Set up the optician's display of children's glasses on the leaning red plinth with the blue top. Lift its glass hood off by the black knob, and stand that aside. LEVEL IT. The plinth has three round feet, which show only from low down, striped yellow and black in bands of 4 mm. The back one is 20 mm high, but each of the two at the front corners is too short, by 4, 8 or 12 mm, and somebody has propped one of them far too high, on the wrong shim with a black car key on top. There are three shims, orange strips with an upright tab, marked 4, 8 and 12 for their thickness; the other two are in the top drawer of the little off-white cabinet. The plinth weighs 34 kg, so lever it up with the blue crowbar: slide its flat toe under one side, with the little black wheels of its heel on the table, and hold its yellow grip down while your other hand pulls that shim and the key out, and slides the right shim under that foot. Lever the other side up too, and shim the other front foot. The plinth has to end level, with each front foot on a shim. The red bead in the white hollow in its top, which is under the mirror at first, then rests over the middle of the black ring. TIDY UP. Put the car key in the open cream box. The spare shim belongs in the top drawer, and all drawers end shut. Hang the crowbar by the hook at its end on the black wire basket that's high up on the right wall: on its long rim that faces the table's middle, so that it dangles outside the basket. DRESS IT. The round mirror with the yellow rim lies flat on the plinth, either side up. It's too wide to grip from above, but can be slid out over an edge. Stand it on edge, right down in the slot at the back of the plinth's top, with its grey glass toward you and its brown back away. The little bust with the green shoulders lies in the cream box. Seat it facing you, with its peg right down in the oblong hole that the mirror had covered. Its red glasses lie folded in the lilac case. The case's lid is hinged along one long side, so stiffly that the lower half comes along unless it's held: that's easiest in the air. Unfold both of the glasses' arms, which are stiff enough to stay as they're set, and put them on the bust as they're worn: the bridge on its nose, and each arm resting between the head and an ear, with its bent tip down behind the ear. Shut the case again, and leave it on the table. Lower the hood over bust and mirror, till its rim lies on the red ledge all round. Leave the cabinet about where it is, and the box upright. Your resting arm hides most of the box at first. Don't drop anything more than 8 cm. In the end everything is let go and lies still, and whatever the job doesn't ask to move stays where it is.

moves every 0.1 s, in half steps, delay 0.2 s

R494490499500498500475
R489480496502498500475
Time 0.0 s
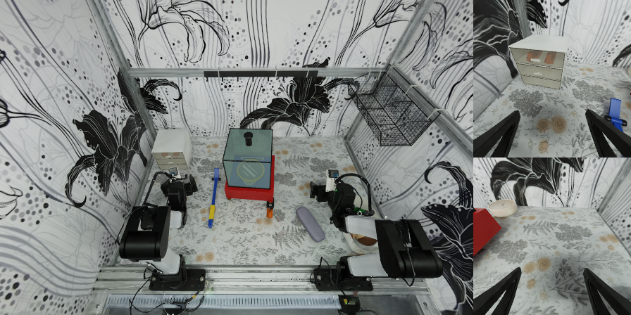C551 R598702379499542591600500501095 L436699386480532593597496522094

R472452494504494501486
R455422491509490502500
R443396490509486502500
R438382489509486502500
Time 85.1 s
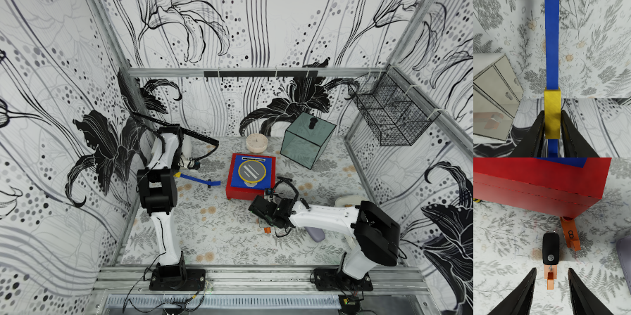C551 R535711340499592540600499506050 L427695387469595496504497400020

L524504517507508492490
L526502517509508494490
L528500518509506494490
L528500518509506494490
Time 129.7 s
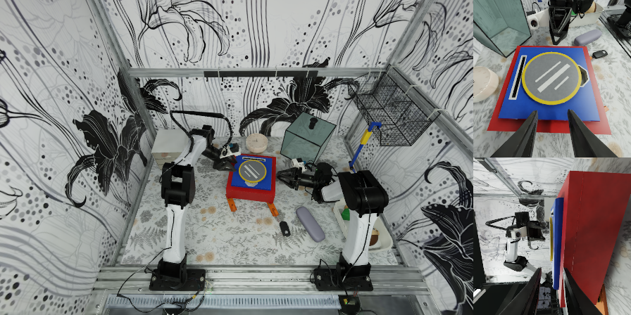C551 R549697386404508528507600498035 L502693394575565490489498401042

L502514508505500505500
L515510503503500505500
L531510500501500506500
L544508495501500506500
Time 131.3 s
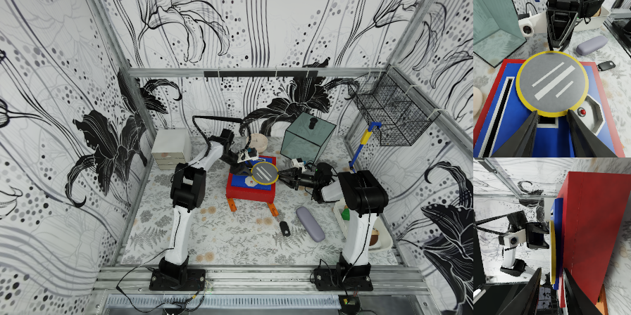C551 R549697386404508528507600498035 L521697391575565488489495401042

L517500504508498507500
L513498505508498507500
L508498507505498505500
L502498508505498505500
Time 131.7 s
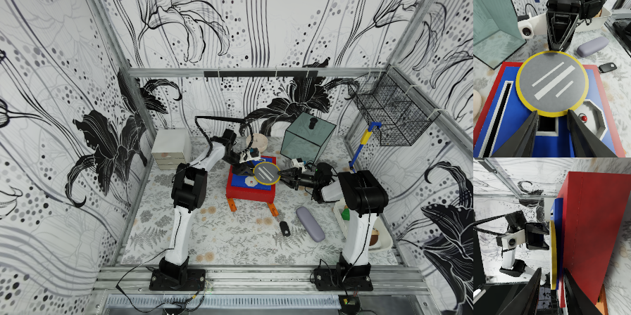C551 R549697386404508528507600498035 L523697391575565489489496401042

L500498508505498505500
R500500500498500500465 L500498508507498505500
R500500500498498500465 L500500508507498505500
R500500500498500500486 L502498508507500505500
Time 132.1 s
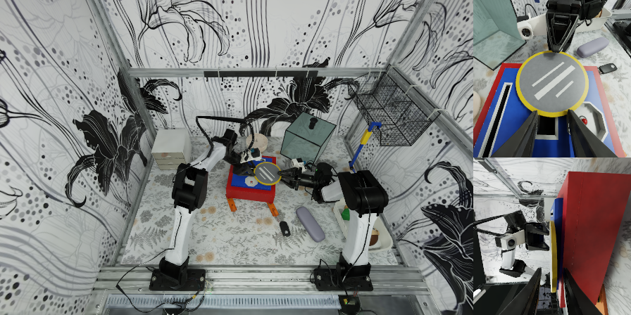C551 R549697386404508528507600498025 L523697390575565489489495401042

R500502500498500500495 L501498506505500503500
R502504502498500500495 L501498504
R500502500498500500495 L503498503
L503498503
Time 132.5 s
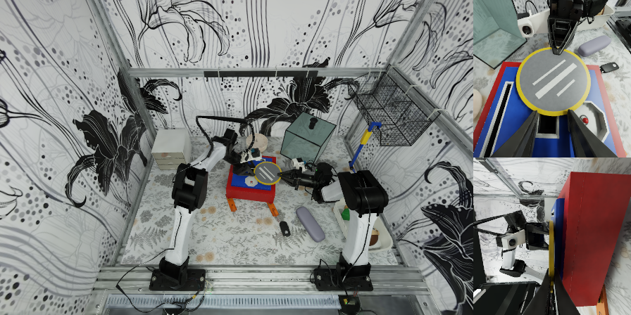C551 R549697386404507528507600498006 L523697391574566490489496401042

L503498503
L503498503
hold
hold
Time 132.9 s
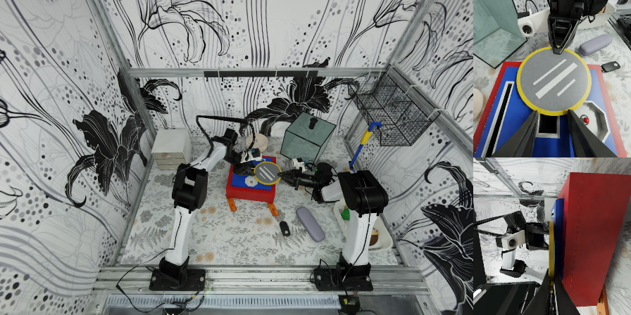C551 R549697386404507529507600497006 L523697391574567490490497401042

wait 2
R500484500 L494492499
R502466500 L487482499
R499444504509496494495 L461462500500496498500
R495422507520492490495 L437448501498490498500
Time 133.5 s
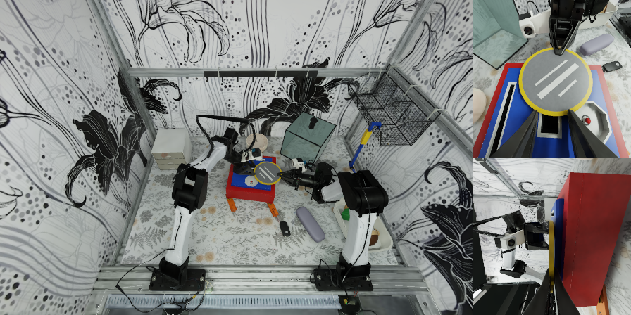C551 R549697386404507529507600497006 L524696392574567491490499401041

R491412516543486483495 L413448502497476495500
R487412517562480476495 L395454504498464490500
R485422516572474472495 L392470503496456489500
R484430510575470470495 L400478511497452486500
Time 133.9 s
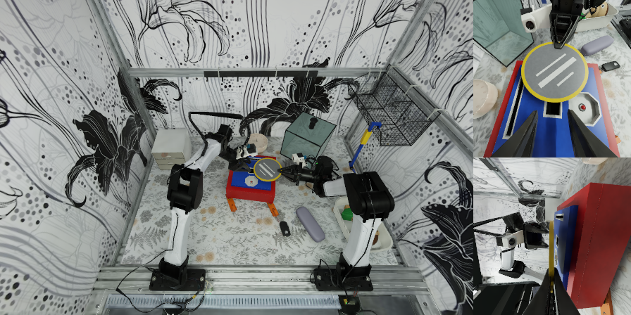C551 R549690389404511527512599503006 L516690393574567497496500400041

R481432506577468469495 L406480520501450484500
R480432500579468469495 L406482520501448484500
R479432496577466469495 L413478523503452483500
R481436496577466469495 L419478523503456485500
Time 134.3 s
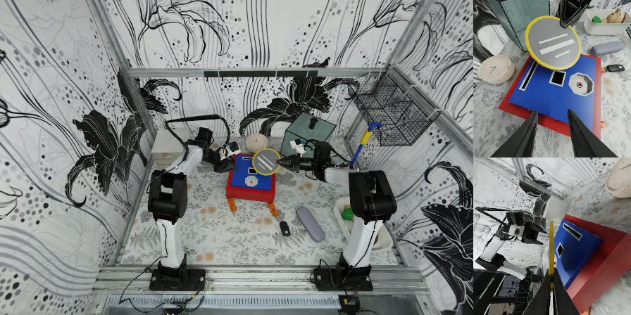C551 R547683396404518522525590537006 L499687393576564515520499402041

R478444501575468470495 L439482519501466487500
R477462505573470470495 L454490514500474492500
R470484511569472471495 L473496508499484494500
R465492516569472471495 L482502504497490497500
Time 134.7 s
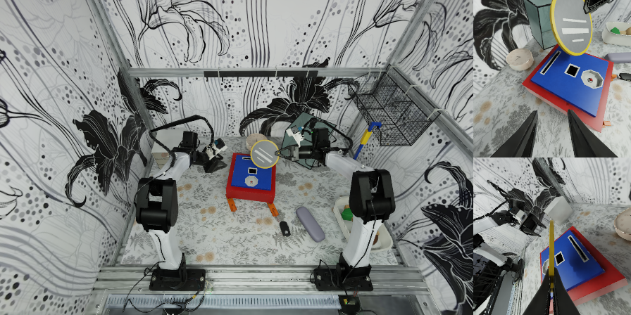C551 R544673399405526516530564571006 L488684396575559531539499408041

R459488521572472472495 L486504501498492498500
R458480525574472474495 L485506499498494498500
R460480525575472476495 L485506497498494498500
R461482527573472476495 L485506497496494499500
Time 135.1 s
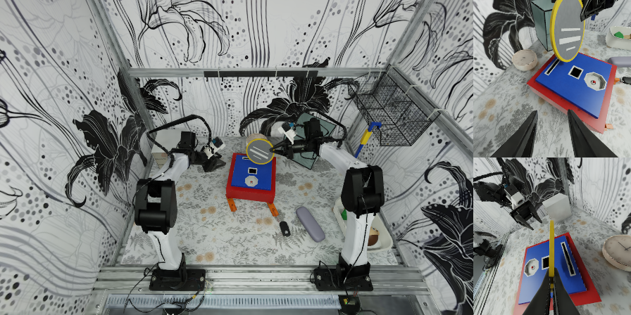C551 R538673404407535514527533591006 L488683397575557534542499409041

R473498518550480483495 L487504497
R484514510528486490495 L492500500
R495512497511492496495 L497502497
R497500497506494499495
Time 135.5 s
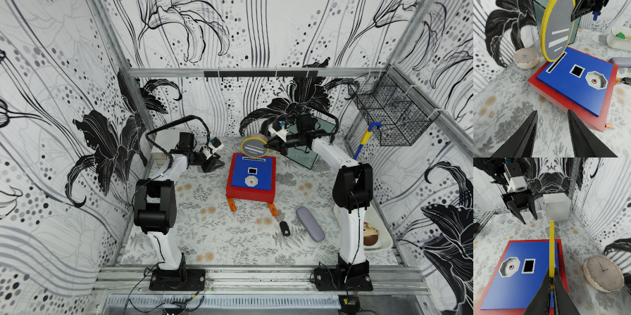C551 R533672409410540516518503598006 L486684397574557535544498410041

R497486495506496501495
R497478495507496503495
R497474495505496505495
R495474495505496505495
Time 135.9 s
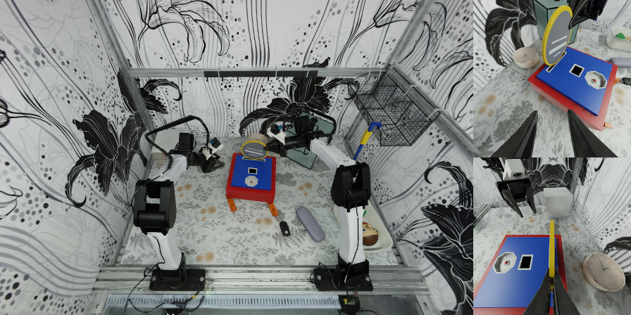C551 R533677410411543515516500599006 L486684397574557535545497411041

R497474495505496505495
R497476495505496505495
R497476495505496505495
R497478495503496503495
R497478497
R497484497
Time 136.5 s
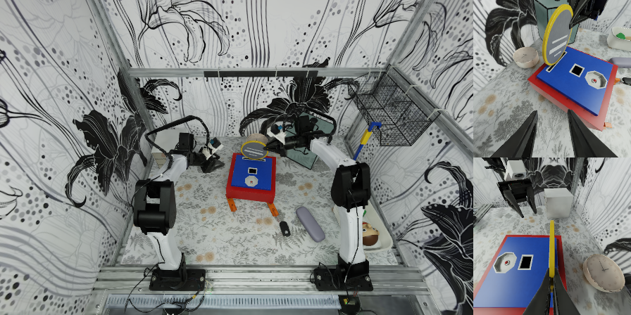C551 R533676410411543514515499599006 L486684397574557535545497411041

R499494496
R501502496
R501502496
hold
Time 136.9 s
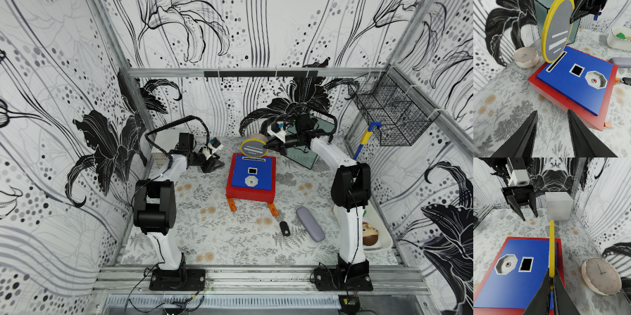C551 R533674410410541514514497599006 L486684397574557535545497411041

hold
hold
R503500497502502500495
R505500495502504500495
R505500497
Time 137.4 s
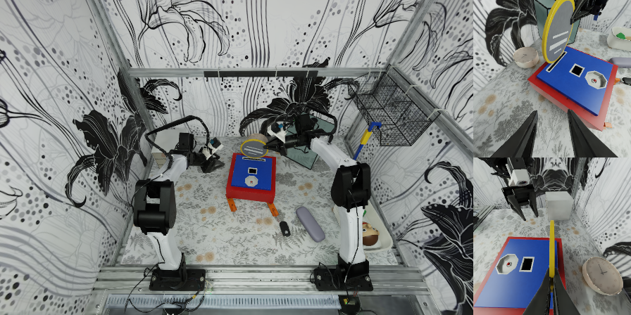C551 R533674409410542514514498599006 L486684397574557535545497411041

R503496503
R502500510
R502508510500504500495
R502514508
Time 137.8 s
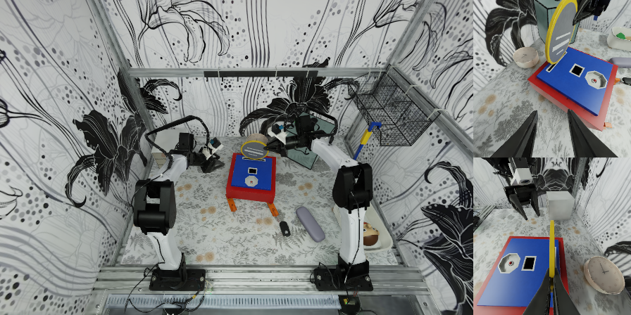C551 R533674408410542514514498599006 L486684397574557535545497411041

R502518508496504499495
R502524508496504499495
R502526510495504497495
R502532510493504497495
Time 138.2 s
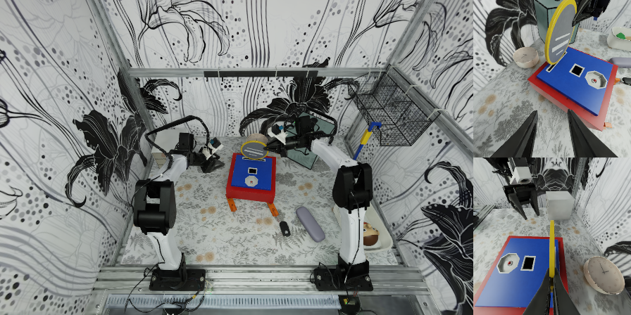C551 R533675408410541514514498599006 L486684397574557535545497411041

R503534512493504497495
R503534512493504497495
R503534512493504497495
R503534512493504497495
R501534512493504497495
R502534510493504497495
R502532510493502497495
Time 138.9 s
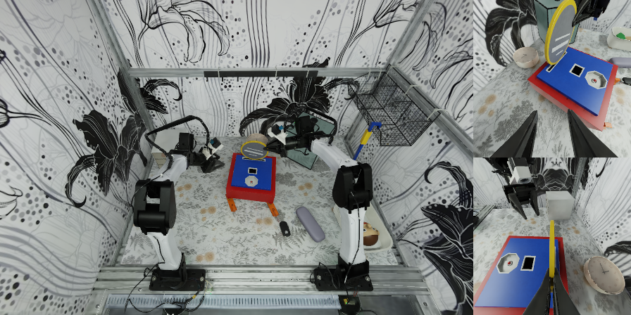C551 R533675408410541514515498599006 L486684397574557535545497411041

R501528506
R503532503497502497495
R505532503
R504526499
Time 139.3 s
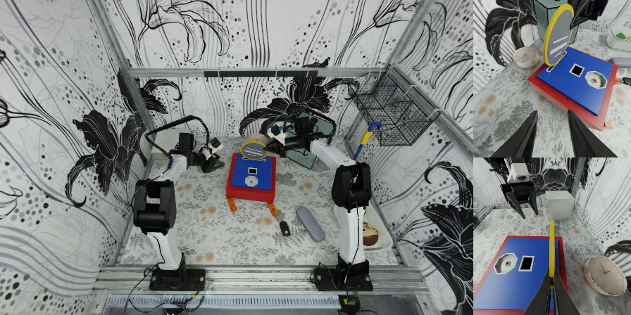C551 R533677409410541514515499599006 L486684397574557535545497411041

R502514500502500502495
R502506500
hold
R503502497
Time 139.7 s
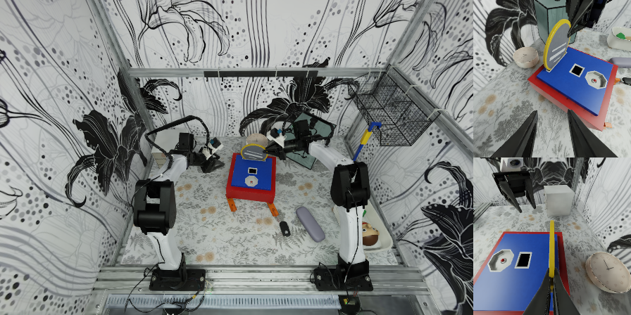C551 R533682410410542514516499599006 L486684397574557535545497411041

R503502497
R503502497
R503502497
R503502497
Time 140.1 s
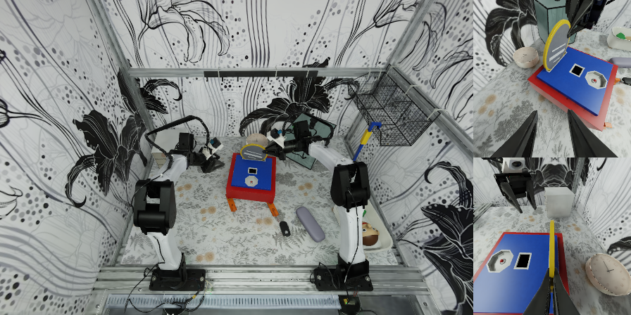C551 R532682410410541514515499599006 L486684397574557535545497411041

R503502497
R503502497
R503502497
hold
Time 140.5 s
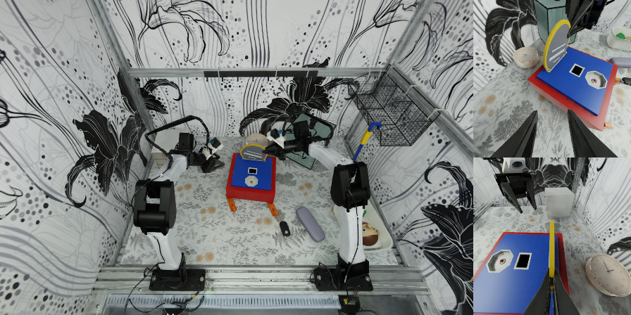C551 R532682410410540514515499599006 L486684397574557535545497411041

hold
hold
hold
hold
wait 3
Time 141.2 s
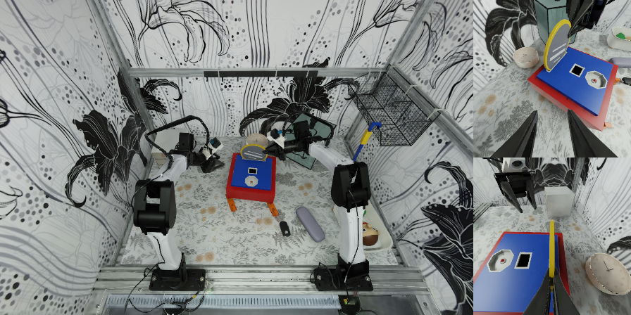C551 R533682409410541514515499599006 L486684397574557535545497411041

R500502498500500498529
R500502498500500498529
R498498500502500500522
R495484505507498505500
R493480508509498506500
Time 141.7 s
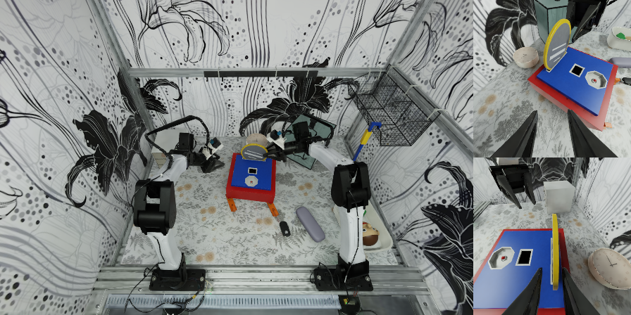C551 R534685409412545514517502599033 L486684397574557535545497411041

R495480507509498506500
R495482505508496507500
R508476498506496507500
R523470493506496507500
